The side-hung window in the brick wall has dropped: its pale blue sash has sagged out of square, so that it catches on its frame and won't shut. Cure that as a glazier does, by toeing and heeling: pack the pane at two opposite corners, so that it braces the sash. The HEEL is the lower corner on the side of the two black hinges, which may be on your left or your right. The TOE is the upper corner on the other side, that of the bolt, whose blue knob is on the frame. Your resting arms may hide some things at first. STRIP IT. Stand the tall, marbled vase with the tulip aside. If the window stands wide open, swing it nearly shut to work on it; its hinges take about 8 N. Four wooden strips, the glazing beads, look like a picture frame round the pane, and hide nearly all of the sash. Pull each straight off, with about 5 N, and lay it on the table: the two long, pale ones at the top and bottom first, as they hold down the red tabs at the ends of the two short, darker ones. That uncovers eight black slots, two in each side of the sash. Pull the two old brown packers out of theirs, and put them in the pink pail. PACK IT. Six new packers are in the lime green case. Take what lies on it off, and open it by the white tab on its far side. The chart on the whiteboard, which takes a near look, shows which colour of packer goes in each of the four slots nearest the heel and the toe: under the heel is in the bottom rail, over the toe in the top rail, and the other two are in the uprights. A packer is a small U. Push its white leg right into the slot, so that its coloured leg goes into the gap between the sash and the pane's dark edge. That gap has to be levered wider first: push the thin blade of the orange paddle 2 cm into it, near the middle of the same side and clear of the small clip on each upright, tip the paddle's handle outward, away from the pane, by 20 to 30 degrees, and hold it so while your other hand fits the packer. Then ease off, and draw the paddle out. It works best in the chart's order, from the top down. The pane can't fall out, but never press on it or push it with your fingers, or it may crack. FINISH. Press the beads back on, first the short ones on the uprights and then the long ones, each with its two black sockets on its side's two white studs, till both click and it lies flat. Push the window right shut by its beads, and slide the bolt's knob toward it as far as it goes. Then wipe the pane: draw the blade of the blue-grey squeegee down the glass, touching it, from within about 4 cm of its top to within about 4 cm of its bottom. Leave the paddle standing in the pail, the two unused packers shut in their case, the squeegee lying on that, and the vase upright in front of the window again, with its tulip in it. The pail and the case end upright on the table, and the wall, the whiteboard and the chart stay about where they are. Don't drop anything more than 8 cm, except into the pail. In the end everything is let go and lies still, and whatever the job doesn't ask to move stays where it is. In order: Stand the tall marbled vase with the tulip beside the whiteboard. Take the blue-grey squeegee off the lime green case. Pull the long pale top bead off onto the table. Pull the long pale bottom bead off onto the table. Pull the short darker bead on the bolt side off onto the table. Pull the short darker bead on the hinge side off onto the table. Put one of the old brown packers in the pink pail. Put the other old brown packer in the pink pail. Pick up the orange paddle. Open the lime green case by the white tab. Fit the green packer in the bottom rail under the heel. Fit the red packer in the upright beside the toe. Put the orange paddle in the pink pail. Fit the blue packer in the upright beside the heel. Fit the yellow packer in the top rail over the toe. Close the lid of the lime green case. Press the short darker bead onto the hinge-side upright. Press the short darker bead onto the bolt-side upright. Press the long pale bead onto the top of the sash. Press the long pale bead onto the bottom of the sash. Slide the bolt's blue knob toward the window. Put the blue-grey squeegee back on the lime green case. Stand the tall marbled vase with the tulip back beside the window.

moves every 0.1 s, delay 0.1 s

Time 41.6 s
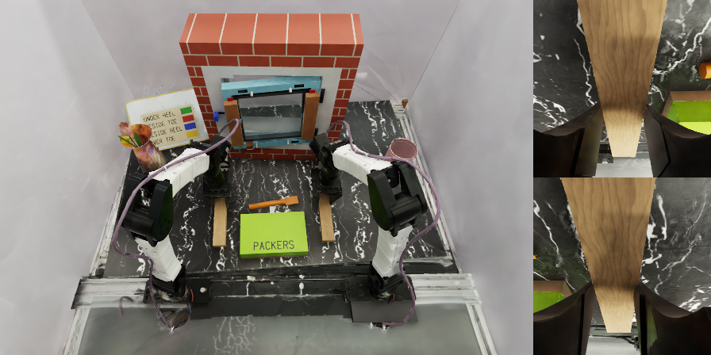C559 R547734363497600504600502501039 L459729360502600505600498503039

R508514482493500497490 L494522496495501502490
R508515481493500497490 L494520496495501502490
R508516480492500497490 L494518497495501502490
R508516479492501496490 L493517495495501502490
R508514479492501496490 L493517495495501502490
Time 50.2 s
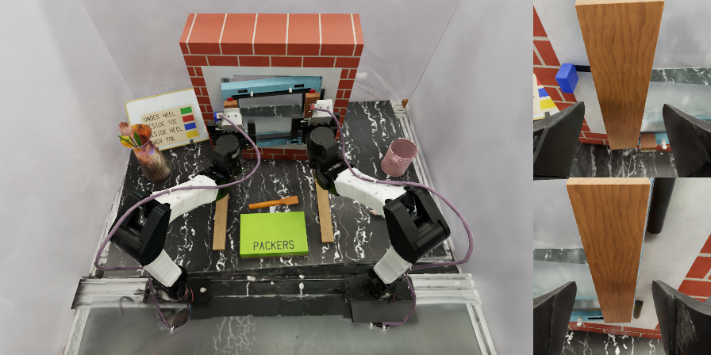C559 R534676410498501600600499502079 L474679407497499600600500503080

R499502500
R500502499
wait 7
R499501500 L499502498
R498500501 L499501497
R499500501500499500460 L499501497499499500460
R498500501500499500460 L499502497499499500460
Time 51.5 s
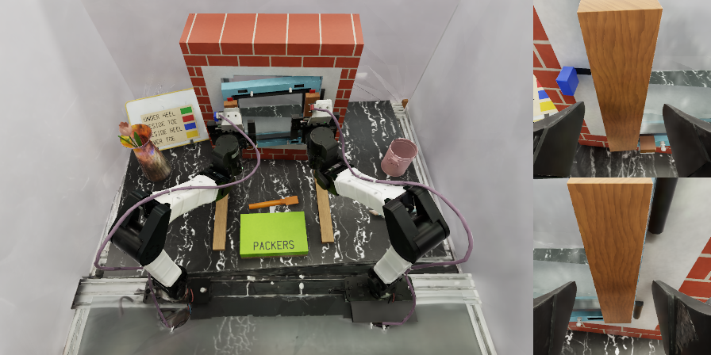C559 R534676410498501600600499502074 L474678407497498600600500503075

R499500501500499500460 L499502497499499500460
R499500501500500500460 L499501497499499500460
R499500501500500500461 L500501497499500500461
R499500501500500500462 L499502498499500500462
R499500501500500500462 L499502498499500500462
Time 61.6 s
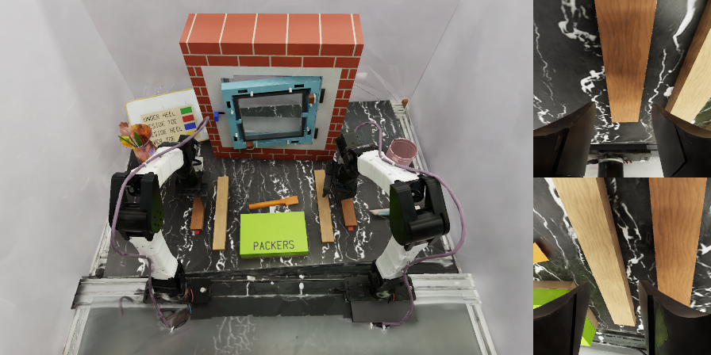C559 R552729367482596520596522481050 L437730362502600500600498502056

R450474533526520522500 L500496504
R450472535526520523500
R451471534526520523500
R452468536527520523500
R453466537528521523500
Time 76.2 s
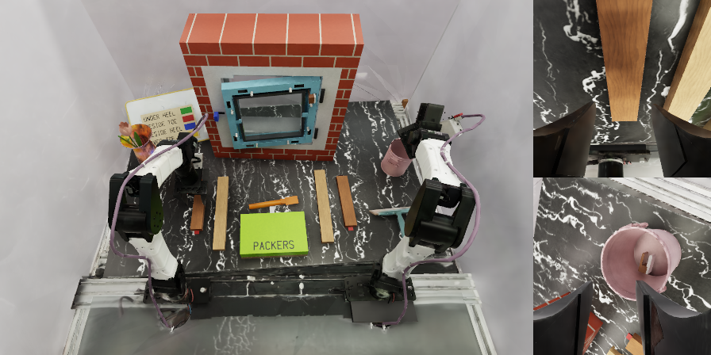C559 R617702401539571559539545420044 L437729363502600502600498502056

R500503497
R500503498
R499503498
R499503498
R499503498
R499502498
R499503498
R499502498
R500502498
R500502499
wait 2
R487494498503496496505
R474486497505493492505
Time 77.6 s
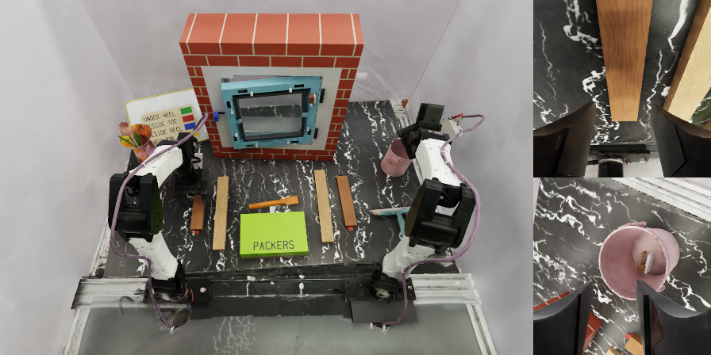C559 R617703401538572558539544419045 L437729363502600502600498502056

R466481496507491489500
R461468498511488486500
R463458501515488484500
R470460500514490484500
R469463500514490484500
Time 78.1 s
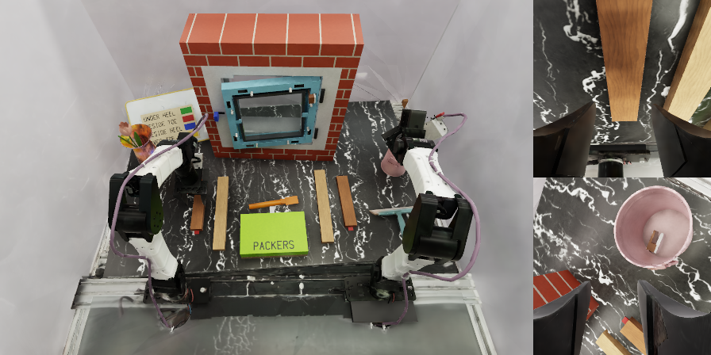C559 R604699399536566566553543427049 L437729363502600502600498502056

R467465500513490484500
R470468499512491485500
R468465498513490485500
R468463498514490484500
R470466497513491485500
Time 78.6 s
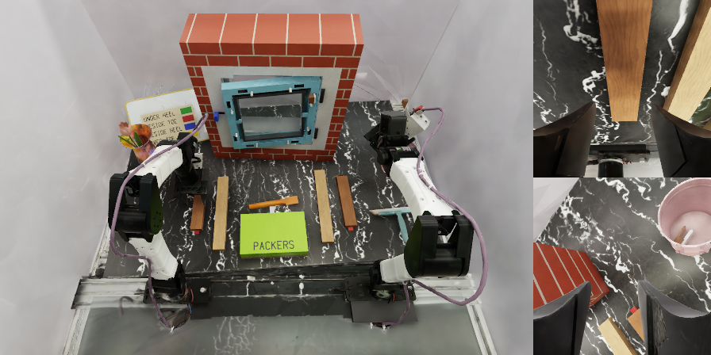C559 R589691398534554577570541441049 L437729363502600502600498502056

R467464498514490485500
R468464497514491485500
R470466497513491486500
R468465496514491486500
R468463496514491486500
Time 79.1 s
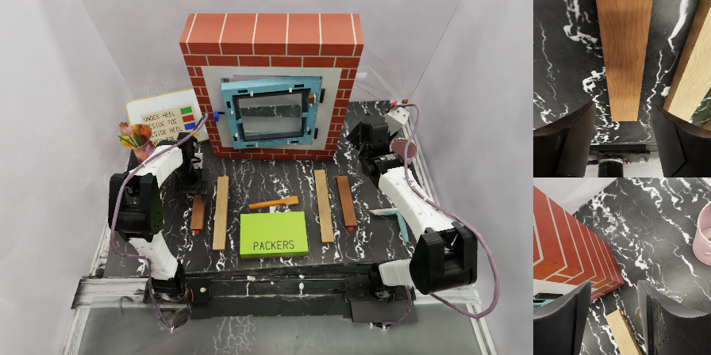C559 R575683397527540587584534458049 L437729363502600502600498502056

R469466496514492486500
R467464496514491486500
R468464495514491486500
R470465495514491488500
R468463494514491488500
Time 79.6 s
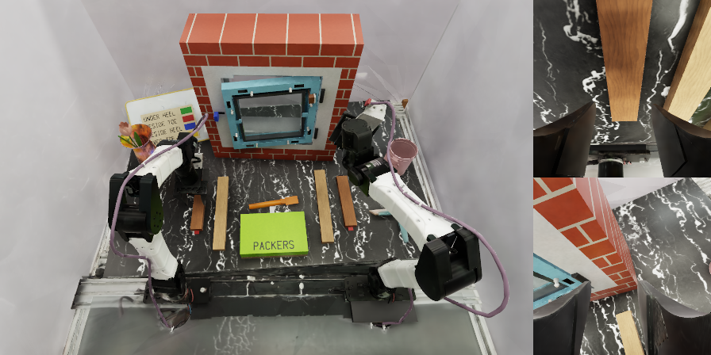C559 R560675396519527594594523475049 L437729363502600502600498502056

R467462494515491488500
R469463494514491489500
R467461494514490488500
R466461495514490488500
R467461496514491489500
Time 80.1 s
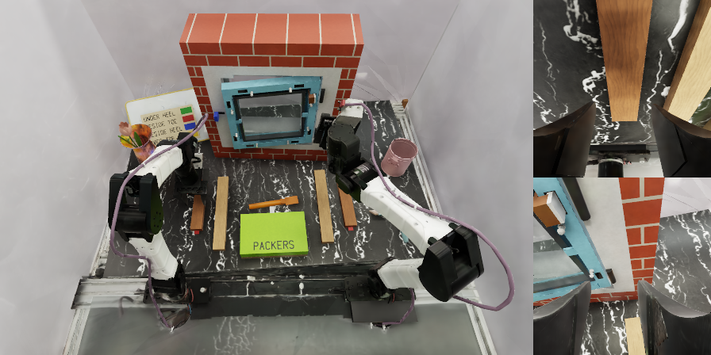C559 R545667394506515599599508493049 L437729363502600502600498502056

R469462504513492491500
R473463512513493493500
R481468522511496496500
R486473525509497498500
R490476522508497500500
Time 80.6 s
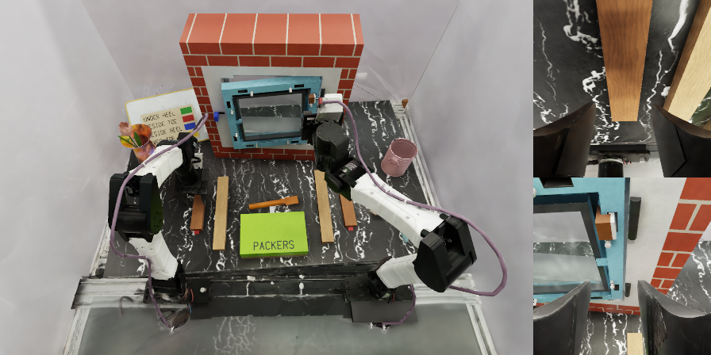C559 R537662397499508600600498501049 L437729363502600502600498502056

R494478519507497502500
R497477517507498503500
R497477516507498503500
R495478513506498503500
R496480511506498503500
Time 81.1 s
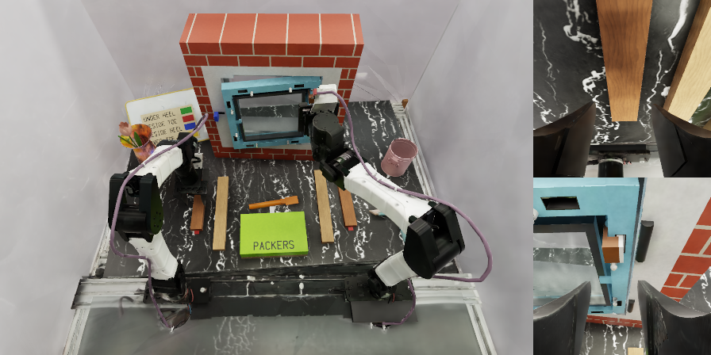C559 R535661404498507600600496502049 L437729363502600502600498502056

R496480510506498503500
R497481511506498503500
R497481511506499503500
R497481508506499503500
R497480505506499503500
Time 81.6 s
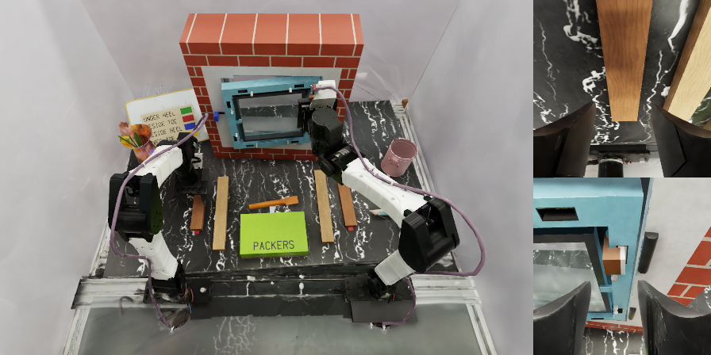C559 R535662408498507600600496502049 L437729363502600502600498502056

R497479503506498503500
R498479503506498503500
R498479502506499503500
R498480502506499503500
R498482502506499502500
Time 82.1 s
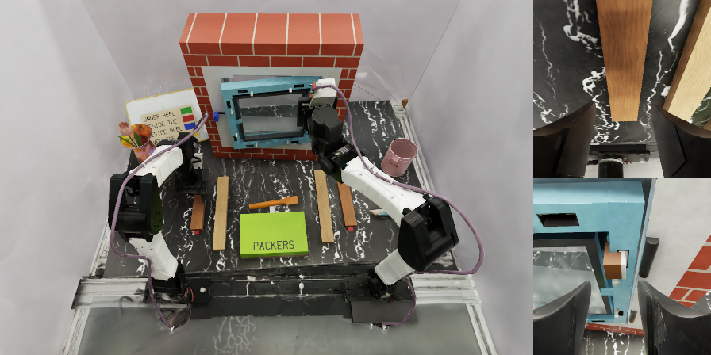C559 R534660409497506600600497503049 L437729363502600502600498502056

R498487501504499502500
R499494500
R500498500
hold
hold
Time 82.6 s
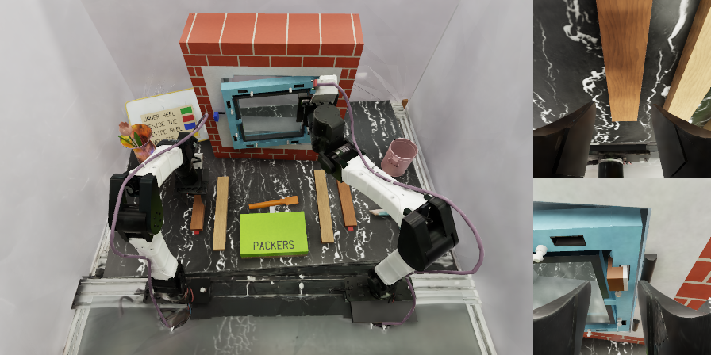C559 R534656409497501600600499503049 L437729363502600502600498502056

hold
R501500502
R501500505
R500500505
R499502504
R499504503
R499504503
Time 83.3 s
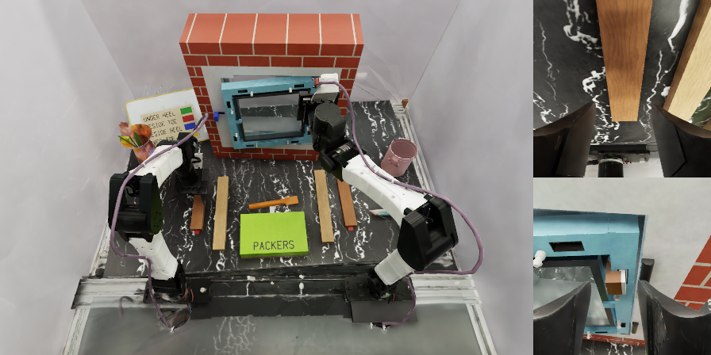C559 R534655410497501600600500503049 L437729363502600502600498502056

R499504503
R499504503
R499503503500500499460
R499503503500500499460
R499504502500499500461
R499503500500499500482
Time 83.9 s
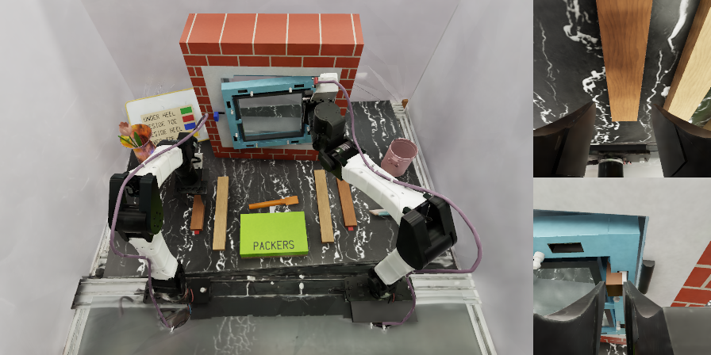C559 R534655410497501600600499503019 L437729363502600502600498502056

R499503500500499500482
R499503500500499500482
R499503496
R499503492
R500503488
R500503484
R500503479
R501504475
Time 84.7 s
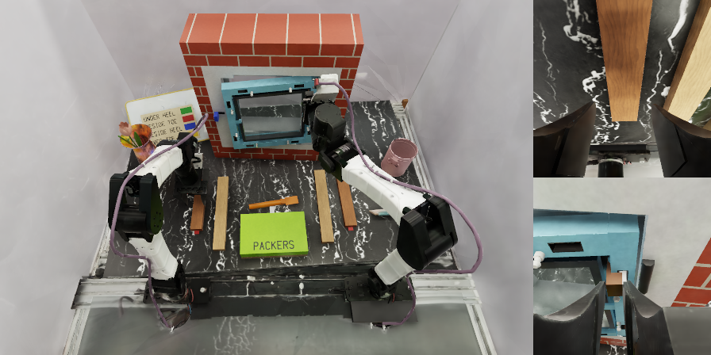C559 R534656410497499600600500503019 L437729363502600502600498502056

R502504476
R502504477
R502503479498501499490
R502503478497501499490
R502503478497501499490
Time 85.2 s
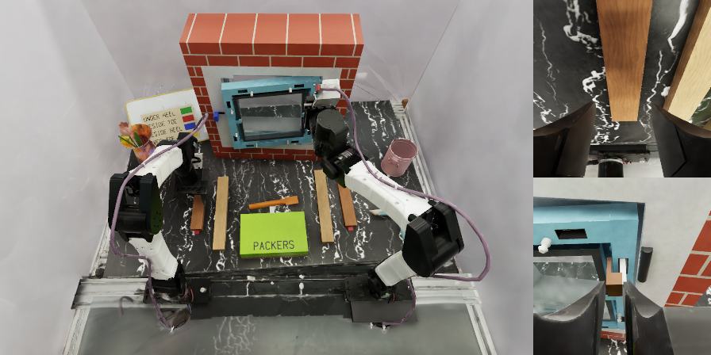C559 R534656406495499600600500505019 L437729363502600502600498502056

R502503477497501499490
R504503480498502499490
R505504483498502499490
R506504487498503499490
R506503488498503499490
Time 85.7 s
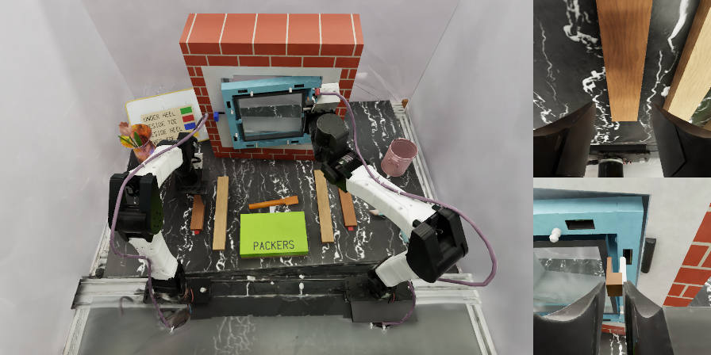C559 R534656403494499600600500506019 L437729363502600502600498502056

R505502488498503499490
R505502488498502499490
R505501490
R505501494
R503503498
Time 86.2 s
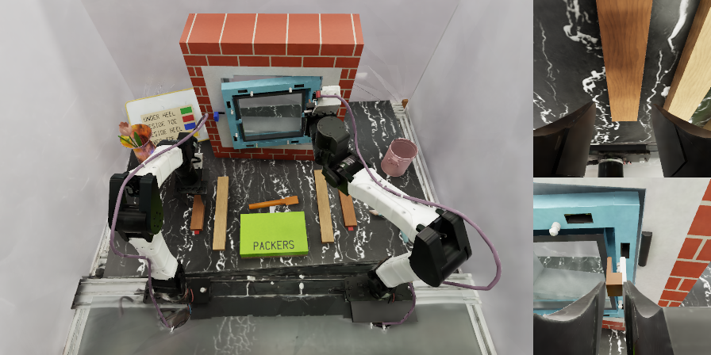C559 R535655400496500600600499504019 L437729363502600502600498502056

R500505500
R499505501
R498503501
R498501501
R498501501
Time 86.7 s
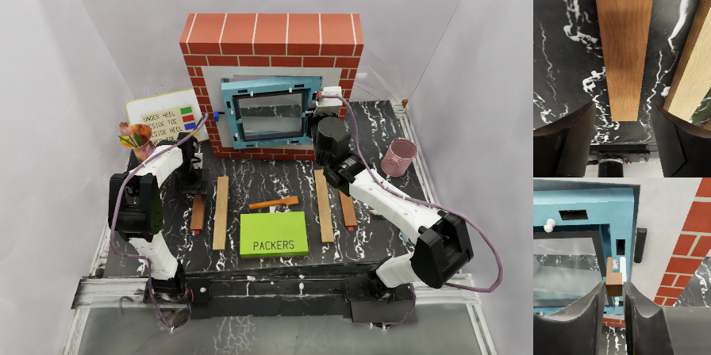C559 R535656399497501600600498503019 L437729363502600502600498502056

R498501501
R498501501
R498500501
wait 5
R514504501499500500490 L506499500502504498490
R528507500497500500490 L511498500505508496490
R541511499496500500490 L516496501507511495493
R539505497497501501490 L515496499506511494500
R538502495498499502490 L518491501508512493500
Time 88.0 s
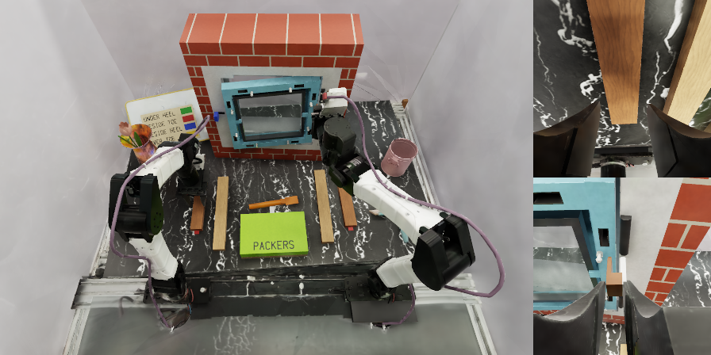C559 R542661400498505600600496502019 L438730363503600504600497497047

R535504494498498502490 L519490502509513492500
R541512495496498501490 L521491501510515492500
R533510495496499501490 L519492501509512493500
R530510495496498501490 L519492501509513492500
R530512495497497502490 L519491502509513492500
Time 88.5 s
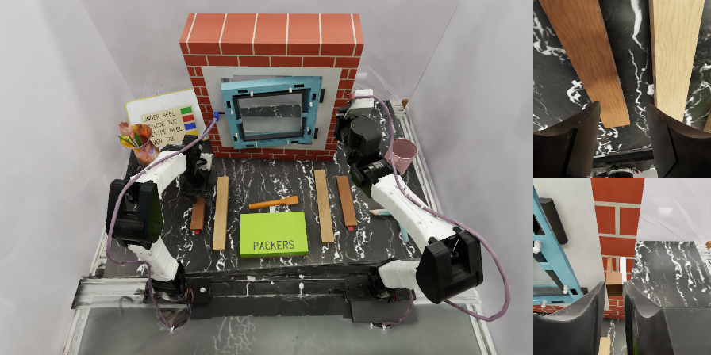C559 R558664400500510600600497501019 L444728363510599511598492483047

R538517494496498501490 L521491501510515491500
R532513495497499501490 L519491501509513492500
R528512495498498501490 L520491501509513492500
R527512495498497501490 L520491502509513492500
R536517495498497501490 L523491502510515491500
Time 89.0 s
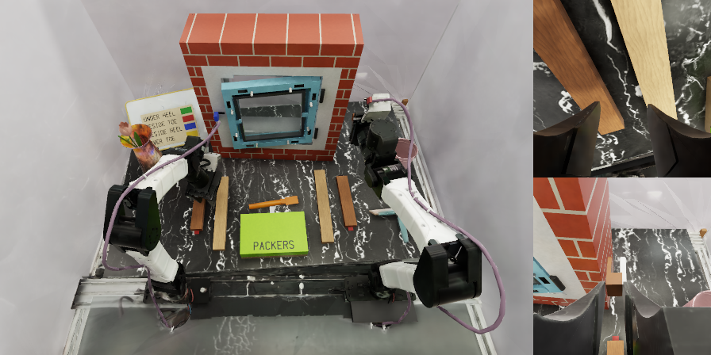C559 R570673400499517599600498501019 L449727363518597516594488469047

R530510495 L520492501509513492500
R526509496500497500490 L520491502509513491500
R524508497501496500490 L521491502510514491500
R531510498502497499490 L523490502510515491500
R529508498502498499490 L521490501509513492500
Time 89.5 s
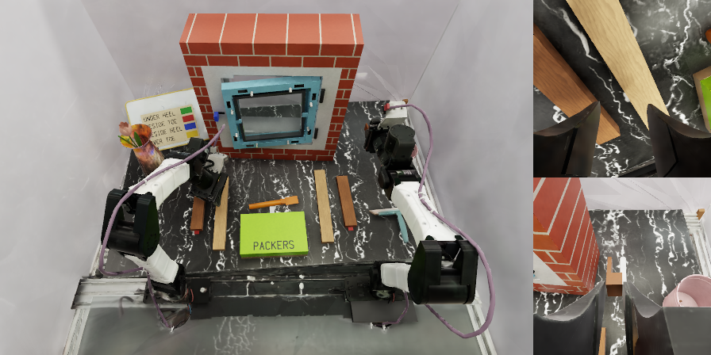C559 R584681398500523597600500500019 L454726363526595519588485456047

R526512500502497498490 L521489502510514491500
R524516502501496498490 L521490502510514491500
R531522502501497498490 L523490501510516490500
R526517501 L521490502509514491500
R525516501501497498490 L522489502510514491500
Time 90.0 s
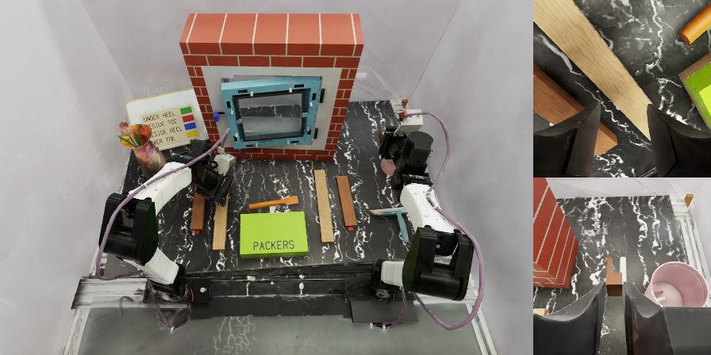C559 R597692397501528596600501498019 L460725363535591522580483443047

R525513502502497497490 L523489501510515490500
R531518502502497497490 L525489500511516490500
R525515501502498497490 L522489501510514491500
R526513503502497497490 L525488501511516489500
R528508506504497497490 L529486501513519488500
